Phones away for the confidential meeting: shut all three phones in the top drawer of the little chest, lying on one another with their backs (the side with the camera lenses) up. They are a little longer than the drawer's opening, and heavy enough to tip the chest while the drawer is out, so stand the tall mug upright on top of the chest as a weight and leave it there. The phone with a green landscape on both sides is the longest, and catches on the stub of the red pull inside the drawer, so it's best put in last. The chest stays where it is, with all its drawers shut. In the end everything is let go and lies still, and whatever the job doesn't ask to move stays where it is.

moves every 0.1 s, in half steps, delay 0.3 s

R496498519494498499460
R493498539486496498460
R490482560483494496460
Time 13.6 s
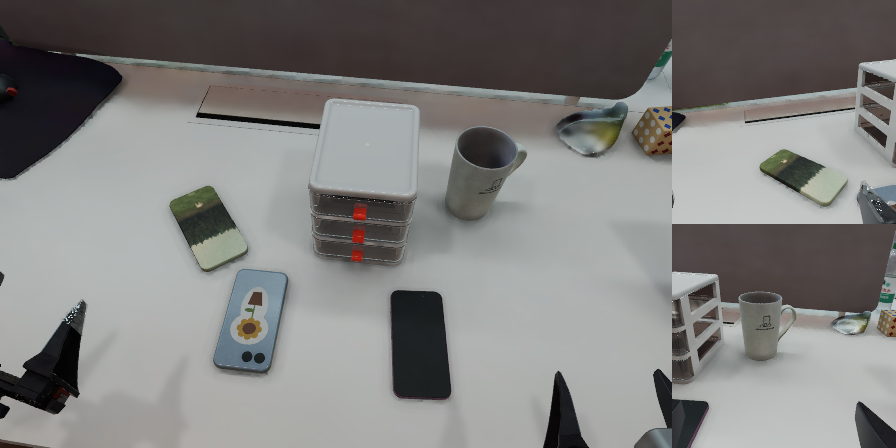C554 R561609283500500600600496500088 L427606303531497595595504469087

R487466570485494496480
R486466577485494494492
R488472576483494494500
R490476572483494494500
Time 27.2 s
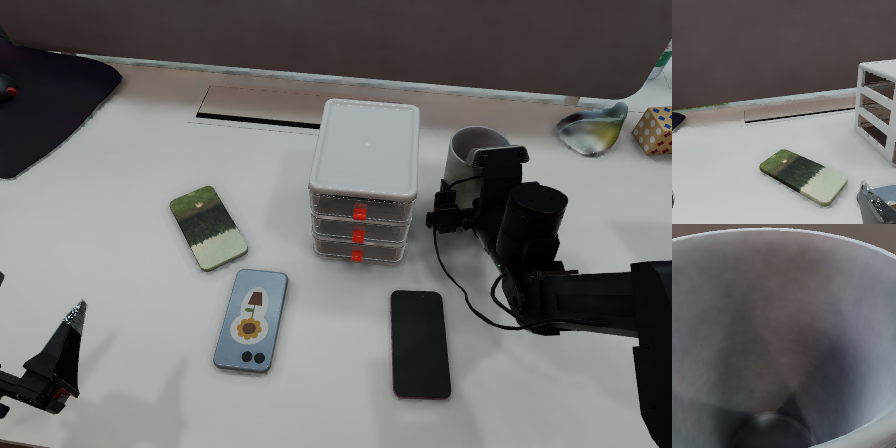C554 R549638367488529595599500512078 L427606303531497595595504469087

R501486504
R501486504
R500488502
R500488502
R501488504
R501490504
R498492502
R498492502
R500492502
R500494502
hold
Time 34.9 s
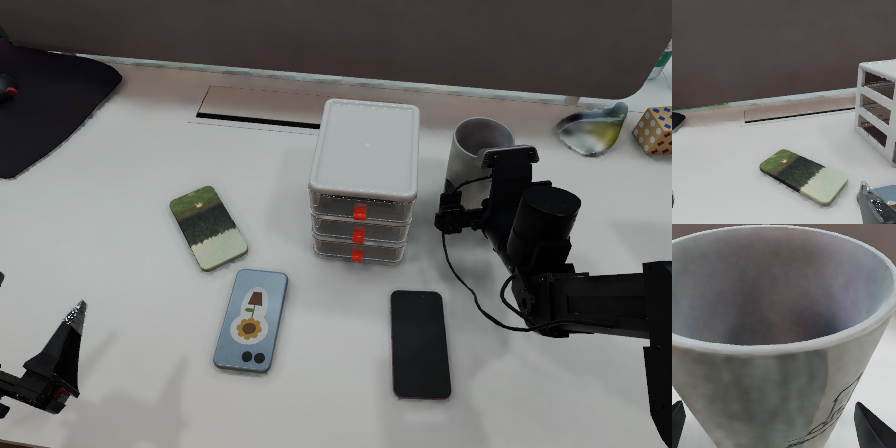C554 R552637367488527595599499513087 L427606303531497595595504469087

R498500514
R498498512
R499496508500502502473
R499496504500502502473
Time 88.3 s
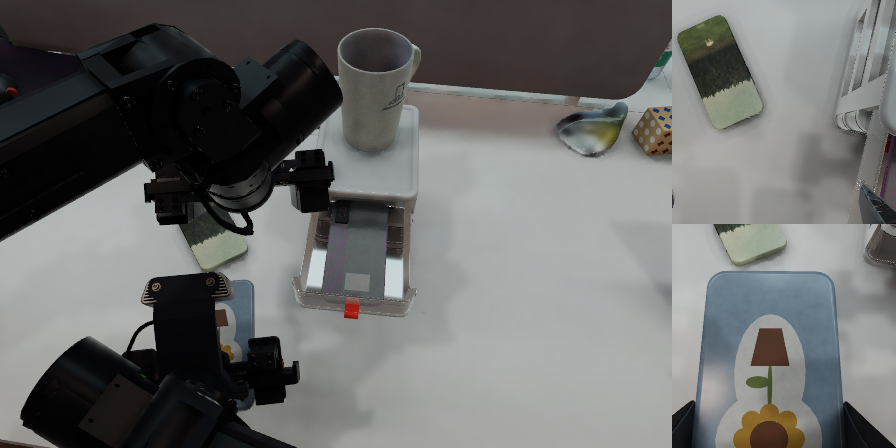C554 R468622295495572569599498510074 L474605330490588547599504515087

R552430509502502500490 L469538524497484496500
R559438520498504500490 L469542524497482496500
R560444524496504501490 L471542524497482496500
R561454532494506503490 L473546524497480496500
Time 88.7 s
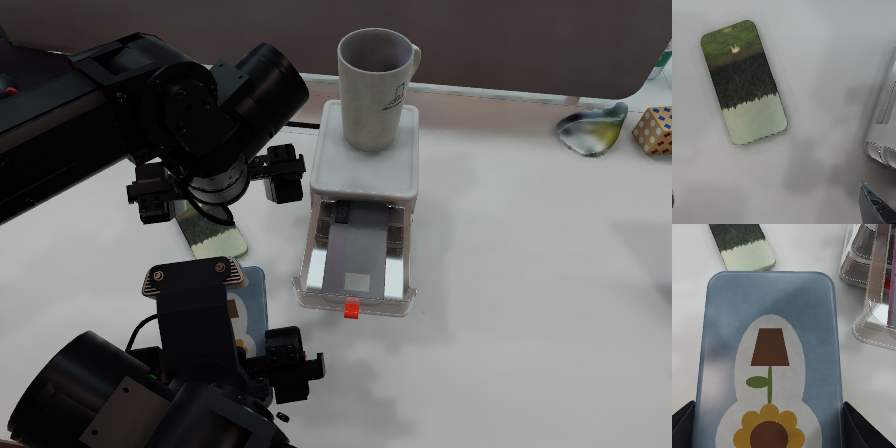C554 R475610292494571570599496513074 L467611335485588545597504524087

R562464538492508503490 L475556524496480497500
R560470540492510503490 L475556522496480499500
R558478545490512501490 L478556519498480498500
R553486545490512503490 L482554517498480498500
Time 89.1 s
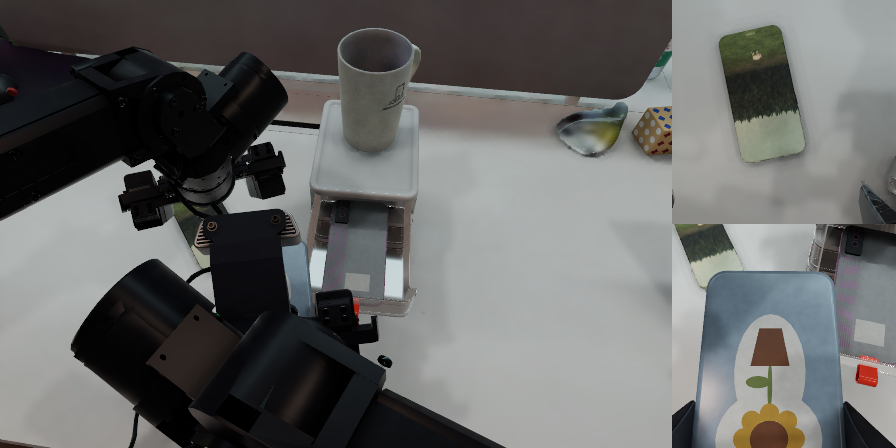C554 R486603297497575566599496509074 L460617340481588543594503535087

R546492542490512503490 L482552515498480498500
R532496530492508501490 L485538512498486500500
R521498523494506501490 L493522507500492500500
R517500522494506503490 L498512502
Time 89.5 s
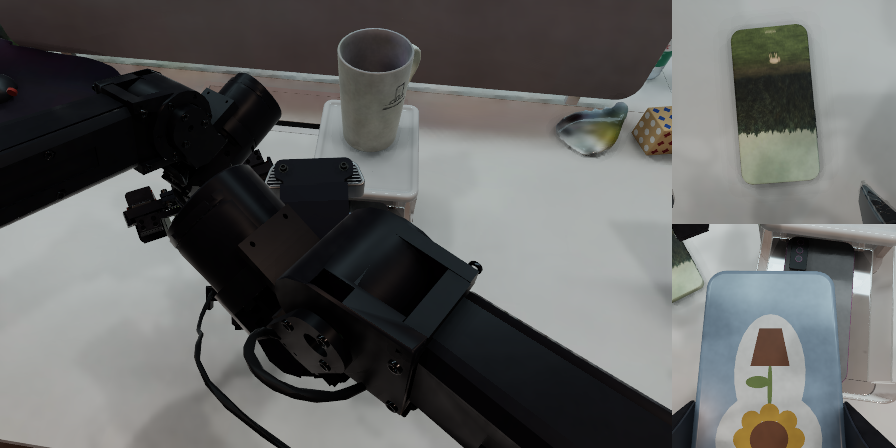C554 R497601305502580560600498501074 L456626343477589539589503546087

R519500524494508503490 L498510500
R517496522496508503490 L498508500
R512494517498506502490 L498508500
R510496513498504502490 L498508500
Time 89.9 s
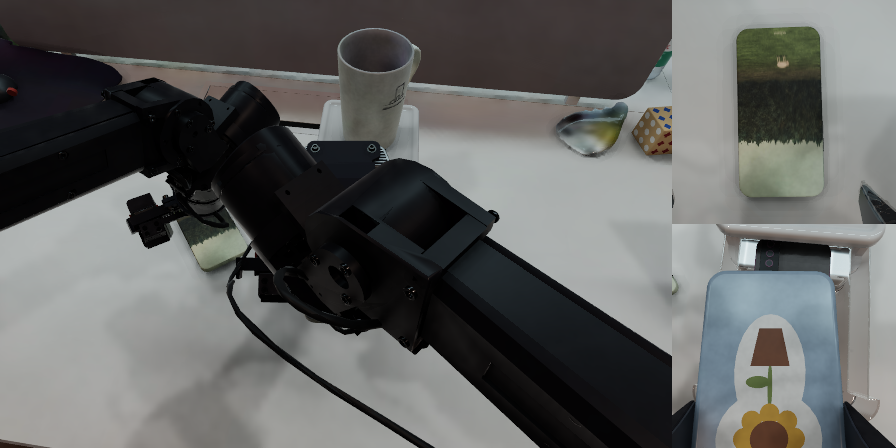C554 R502603309504583555600498496074 L455629344475589538586502551087

R510496513498504502490 L498506500
R510494515498504502490 L498506500
R508494515500506502490 L498504500
R506492511
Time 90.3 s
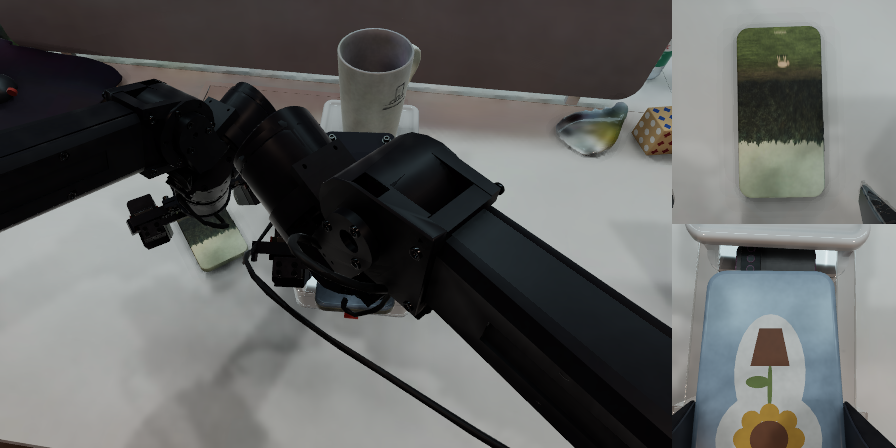C554 R505604312506585552600497492074 L455629344475589538586502551087

R503490506
R501488504
R501488504
R501488504
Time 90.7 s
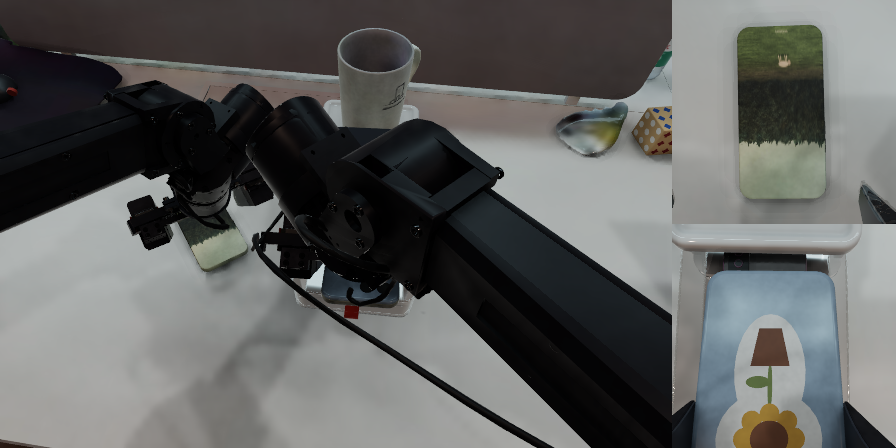C554 R506605314508586550599497490074 L455630344475589538586503551087

R501488504
R501490504
R501492504
R502494502
R502496502
hold
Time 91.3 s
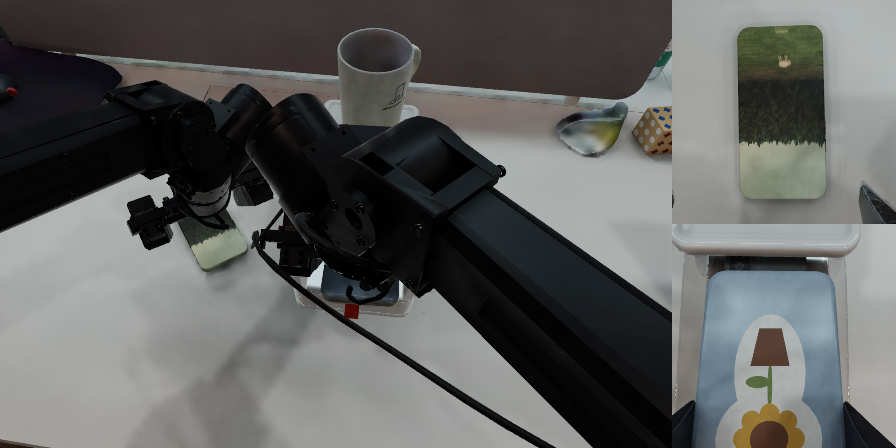C554 R506604314507586550599498490074 L455630344475589538586503551087

hold
hold
L492522519
L485544538
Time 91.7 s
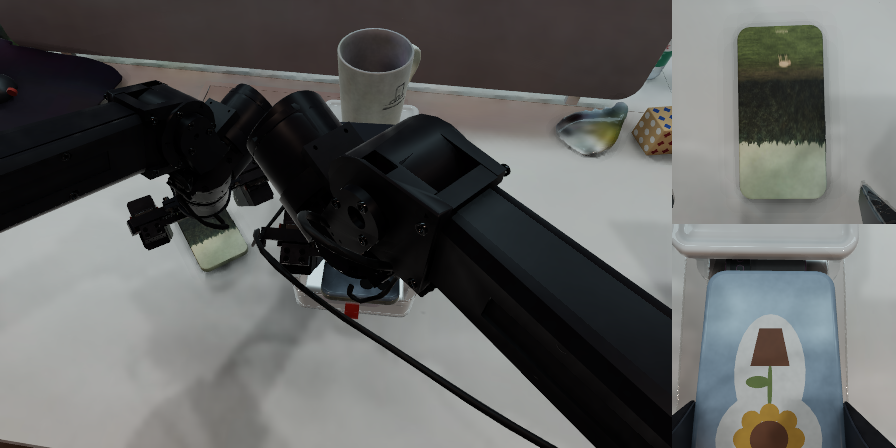C554 R506604314507586551599498489074 L455630344475589538586503551087

L482556549
L484556547
L488556544500502498500
L491546538
L494540529
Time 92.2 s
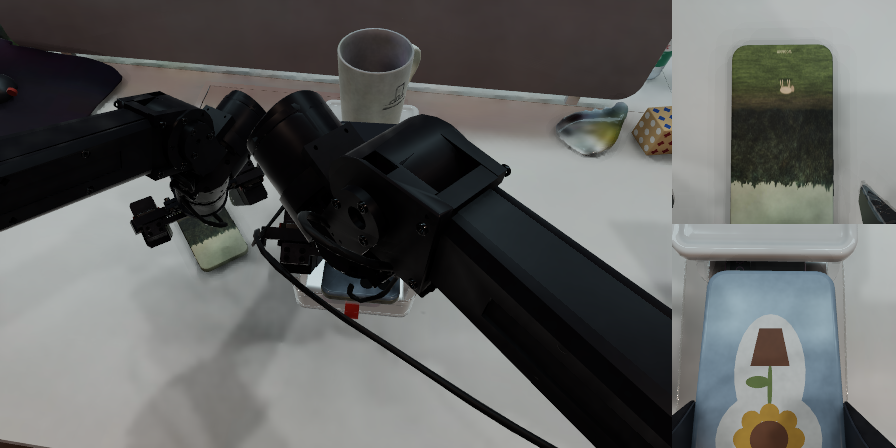C554 R507604314507586551599498489074 L451638350473589537585504553087

L496532529
L497526525
L498520518
L504510512
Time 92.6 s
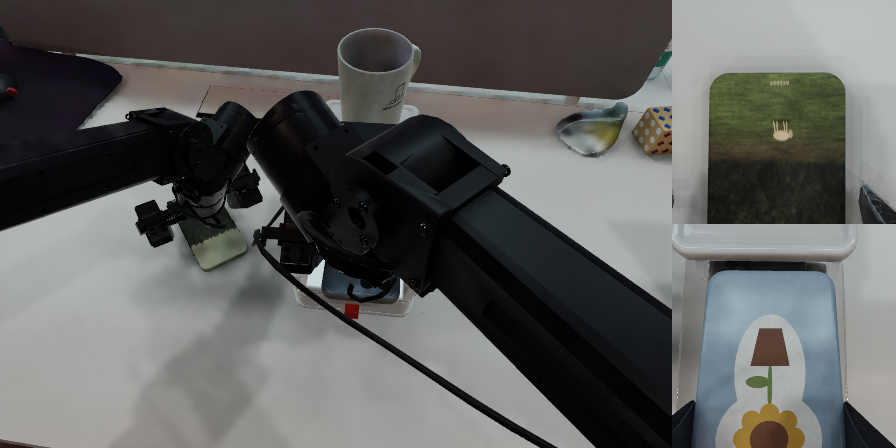C554 R507604314507586551599498489074 L448648356472589537585504553087

L503510508
L502510502497502496468
L504508499496502497468
L503508496496502499480
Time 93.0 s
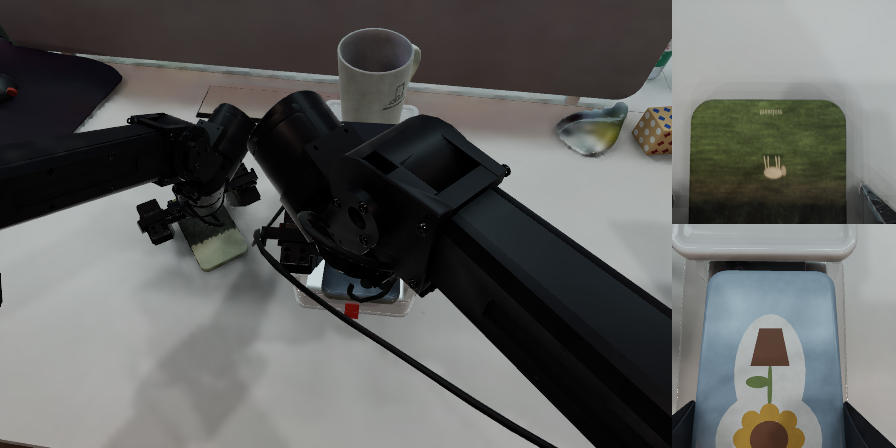C554 R507604314507586551599498489074 L447650359473588538585503553087

L503508496496502499481
L503508496496502499481
L503508496496502499481
R493518505504500499490 L503508496
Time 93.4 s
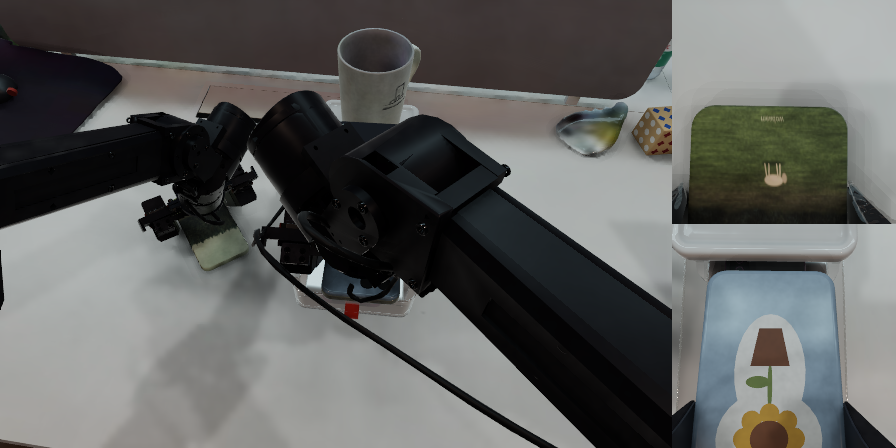C554 R507604314507586551599498489074 L447650360473588539585502553074

R485536512510500499490 L503508496
R486544514510500499490 L503508496
R489542512506500501490 L501506496
R496526517 L503494494
R499514520 L505484491
R500506526 L510458483
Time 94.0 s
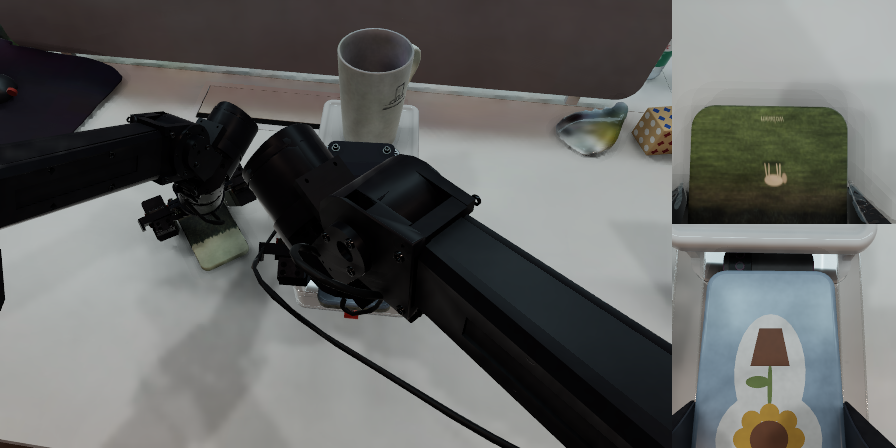C554 R505611315508584554599497489074 L447650360473588538585502553074

R500508530 L511434478
R498508531 L513424478504500483490
R496508531502498502490 L517418490516500466490
R495512521504496501490 L519422493520498455490
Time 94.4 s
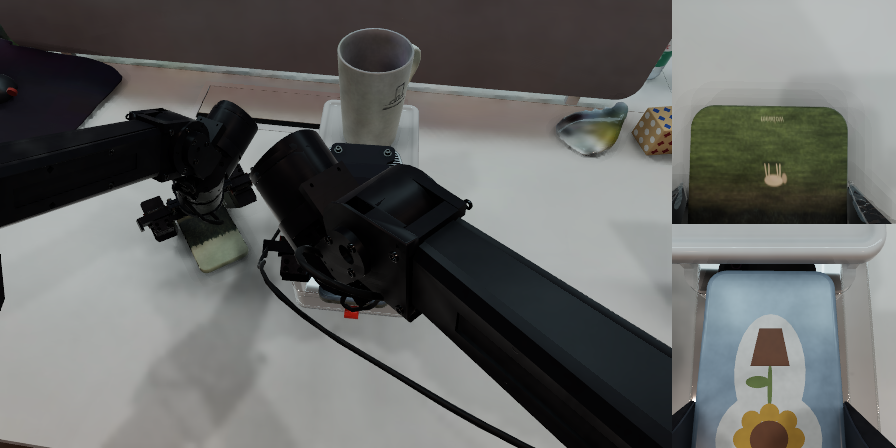C554 R506613319509583556599498488074 L447650358474590534585505552074

R492514515506496501490 L517428494520496455490
R493518511506498499490 L521432491520496455490
R495516511508498499490 L525430491520496453490
R497514508508498499490 L525430491520496453490
